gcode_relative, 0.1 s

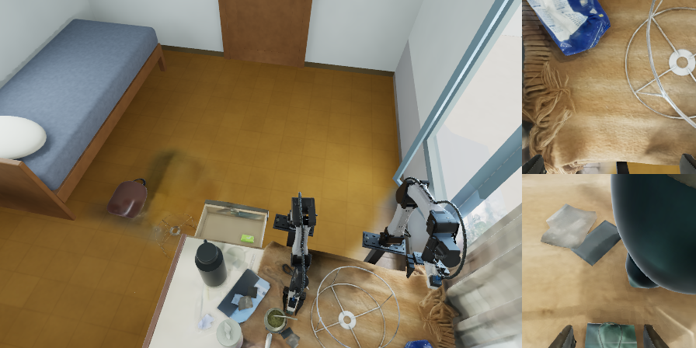R 428 -178 17, 81 -6 -59, -7 -100 0, 49. L 271 275 305, 47 0 -88, 0 -100 -1, 93. Camera 787 -227 1500, -58 -13 -81, -22 97 0

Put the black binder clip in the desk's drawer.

T1 G91 G1 X0.0 Y0.4 Z0.8 A-0.1 B-0.3 C0.0 S44.5
